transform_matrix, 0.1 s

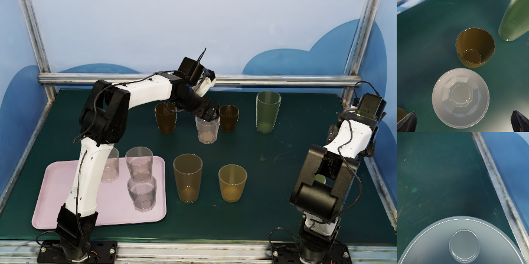R 266 -433 173, 64 -17 -75, -27 -96 -1, 80. L 460 -23 139, 51 -41 -76, -60 -80 3, 97. Camera -622 -20 963, 76 1 -65, 2 -100 0
right matrix: 0.718 -0.270 0.642 0.266 -0.208 -0.963 -0.173 -0.433 0.665 -0.009 -0.747 0.173; gripper: 0.080
left matrix: 0.618 -0.601 0.507 0.460 -0.444 -0.799 -0.406 -0.023 0.649 0.025 -0.760 0.139; gripper: 0.097

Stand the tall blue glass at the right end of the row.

right matrix: 0.671 -0.382 0.635 0.226 -0.277 -0.924 -0.264 -0.462 0.687 0.001 -0.726 0.164; gripper: 0.074
left matrix: 0.600 -0.580 0.551 0.471 -0.423 -0.814 -0.398 -0.026 0.680 0.005 -0.734 0.139; gripper: 0.098
